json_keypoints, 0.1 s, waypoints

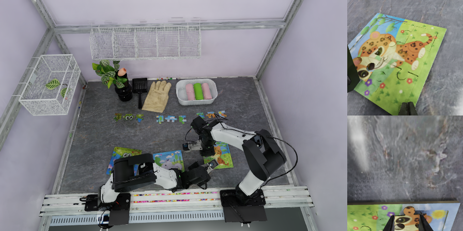R 222 -155 30, 0 0 -100, 100 3 0, 22. L 141 -164 18, 48 -66 -58, -86 -49 -14, 0. Camera -144 12 970, 53 -1 -85, -3 -100 0
{"right": {"points": [222.5, -154.8, 150.2, 201.3, -155.8, 30.2, 243.6, -154.7, 30.2]}, "left": {"points": [83.5, -83.9, 86.8, 132.2, -168.6, 16.4, 149.3, -158.7, 19.2]}}

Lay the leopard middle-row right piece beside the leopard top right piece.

{"right": {"points": [222.7, -183.6, 160.2, 200.2, -186.2, 40.4, 243.0, -184.4, 40.0]}, "left": {"points": [83.0, -83.2, 83.4, 130.2, -166.5, 10.4, 147.4, -156.8, 13.2]}}
